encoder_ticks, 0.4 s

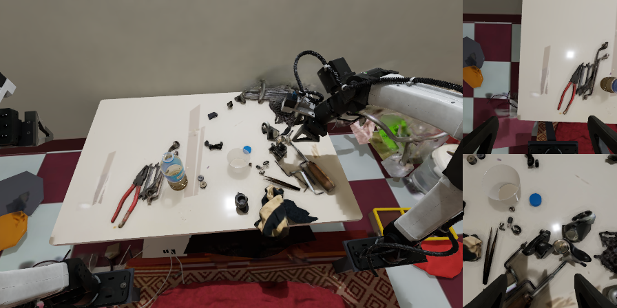R joints 18 99 79 -49 -24 -47, 351 -213 142, 18 50 -85, 94 -35 -1, 67. L joints 13 77 98 -85 6 12, 272 445 307, 45 -1 -89, 0 -100 1, 94. Camera -77 43 691, 55 -7 -83, -12 -99 0
2253,3174,2943,1488,1770,1515,67,2195,2927,3166,1083,2117,2182,94

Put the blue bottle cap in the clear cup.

2298,3327,3082,1455,1685,1358,59,2195,2927,3166,1083,2117,2182,94
